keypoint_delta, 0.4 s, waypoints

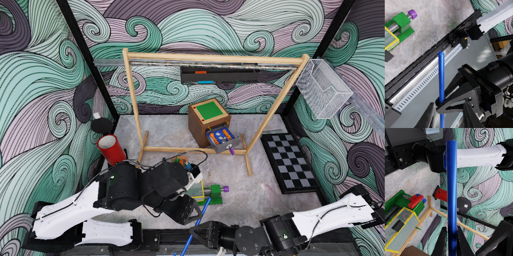R 5 613 114, -91 35 22, -38 -92 -9, 9. L 5 554 151, 63 78 -5, 64 -55 -53, 34. Camera 888, 0 76 65, 100 0 0

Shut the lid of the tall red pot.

R508495526485442524501456530 L482497574491514579465500573
